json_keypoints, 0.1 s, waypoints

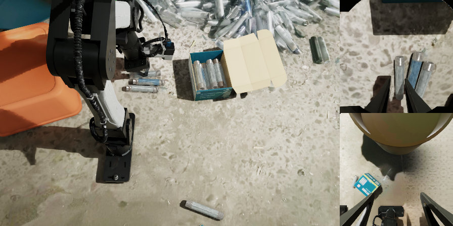R 277 -273 307, 44 0 -90, 1 -100 0, 94. L 52 479 30, 22 2 -97, 13 -99 1, 30. Camera 145 1 750, -1 42 -91, 100 3 0
{"right": {"points": [224.9, -273.5, 415.2, 276.7, -216.2, 307.1, 278.2, -330.2, 307.5]}, "left": {"points": [24.8, 477.3, 147.2, 54.9, 454.5, 30.6, 48.4, 504.3, 30.0]}}

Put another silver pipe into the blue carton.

{"right": {"points": [224.8, -273.4, 415.2, 276.6, -216.0, 307.2, 278.2, -330.0, 307.5]}, "left": {"points": [25.4, 477.3, 135.4, 55.0, 453.5, 18.7, 48.3, 504.2, 17.9]}}
